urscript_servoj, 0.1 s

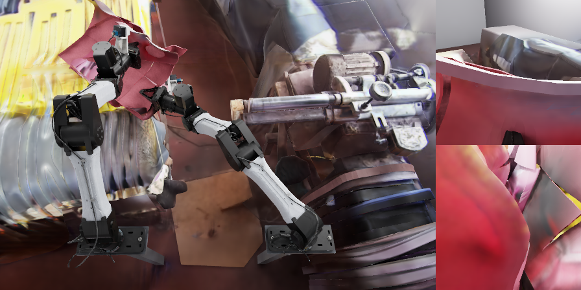R joints 40 169 132 36 -28 86, 516 240 74, 38 93 -1, 5 -3 -100, 20. L joints 3 134 96 30 24 3, 663 253 176, 92 -37 -14, -37 -93 1, 0. Camera -123 -27 887, 46 -1 -89, -1 -100 1
servoj([0.6911, 2.9507, 2.3121, 0.6304, -0.4920, 1.5050]) # right
rq_move(202) # right
servoj([0.0527, 2.3422, 1.6792, 0.5150, 0.4270, 0.0438]) # left
rq_move(255) # left

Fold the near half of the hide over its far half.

servoj([0.6930, 2.9443, 2.3166, 0.6066, -0.4836, 1.5104]) # right
rq_move(255) # right
servoj([0.1017, 2.2382, 1.5159, 0.5896, 0.4623, 0.0117]) # left
